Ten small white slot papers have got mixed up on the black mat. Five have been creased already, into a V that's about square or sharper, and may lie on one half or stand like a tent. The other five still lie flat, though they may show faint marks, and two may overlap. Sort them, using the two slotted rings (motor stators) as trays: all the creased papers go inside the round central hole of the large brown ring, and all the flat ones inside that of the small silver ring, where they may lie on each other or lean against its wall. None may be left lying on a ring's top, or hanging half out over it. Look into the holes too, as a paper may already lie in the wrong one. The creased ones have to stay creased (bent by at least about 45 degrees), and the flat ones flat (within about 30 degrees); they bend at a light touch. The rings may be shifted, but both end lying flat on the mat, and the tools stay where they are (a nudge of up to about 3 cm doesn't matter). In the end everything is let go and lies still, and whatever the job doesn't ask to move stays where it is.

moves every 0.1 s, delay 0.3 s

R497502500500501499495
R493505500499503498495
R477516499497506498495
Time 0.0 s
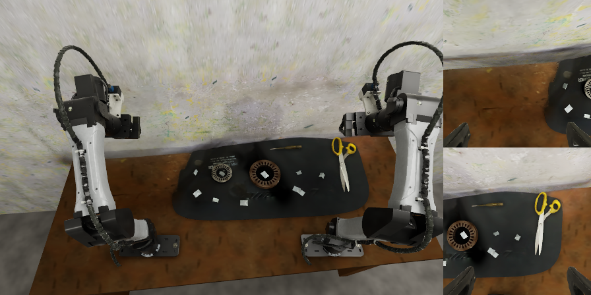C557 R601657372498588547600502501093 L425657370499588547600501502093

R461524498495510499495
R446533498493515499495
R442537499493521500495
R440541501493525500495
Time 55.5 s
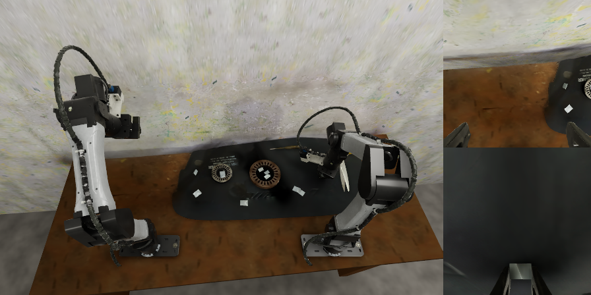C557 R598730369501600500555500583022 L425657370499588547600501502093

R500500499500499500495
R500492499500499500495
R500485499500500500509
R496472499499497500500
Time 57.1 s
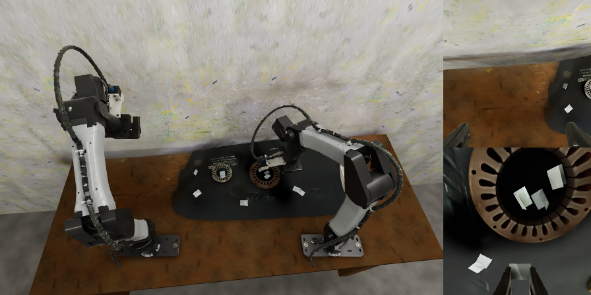C557 R556719369501600500485500599019 L425657370499588547600501502093

R482512500500485499500
R493509502500492500500
R495506503501495501500
R498504503501497501500
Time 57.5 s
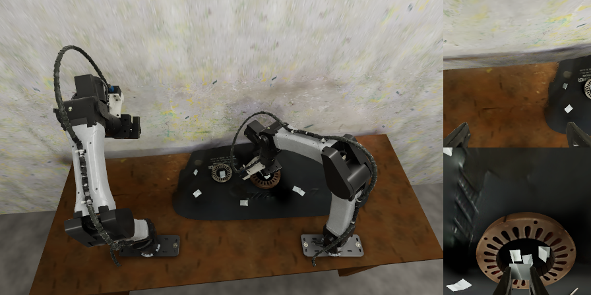C557 R539722368501600499455501589019 L425657370499588547600501502093

R498504501500497500500
R499503500
R498502500
hold
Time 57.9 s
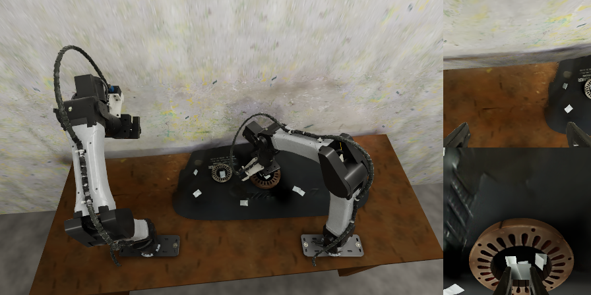C557 R538724368500600500452500588019 L425657370499588547600501502093

hold
hold
hold
R499498501
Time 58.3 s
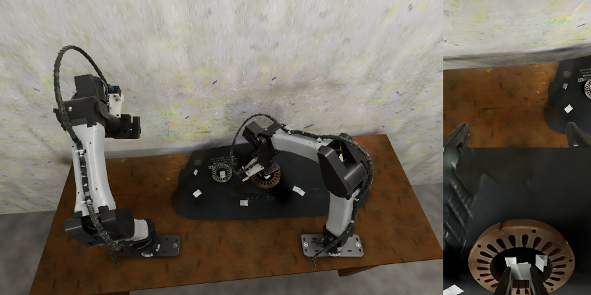C557 R538724368501600500452500588019 L425657370499588547600501502093

R499498501
R499498501
R498503500
R496508500
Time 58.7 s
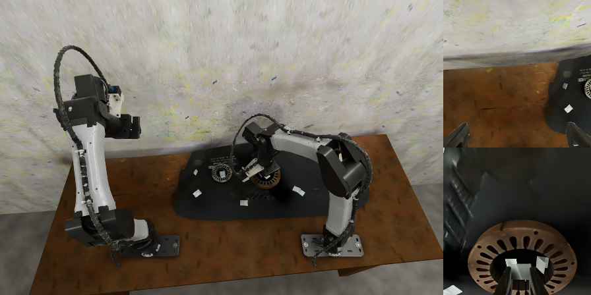C557 R538725368501600499450501587019 L425657370499588547600501502093

R496512500
R498515498
R499513497
R501509496
R501506496500500500514
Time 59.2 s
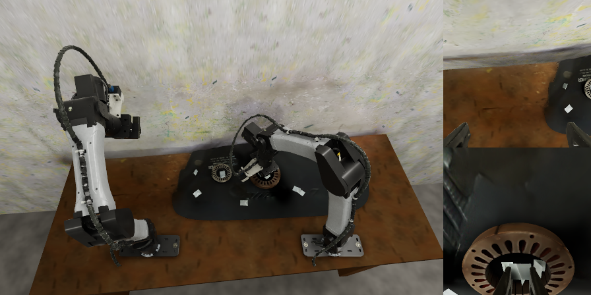C557 R537726369501600500450500587019 L425657370499588547600501502093

R501505496499500499506
R502498495
R500491496
R501480496
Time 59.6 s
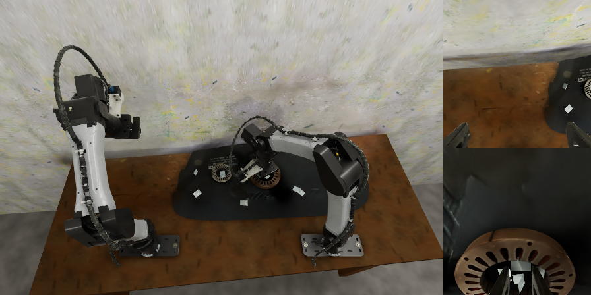C557 R537728369500600501450500587027 L425657370499588547600501502093

R501469497
R507469495500507500500
R515472491500512500500
R536479483500530500513
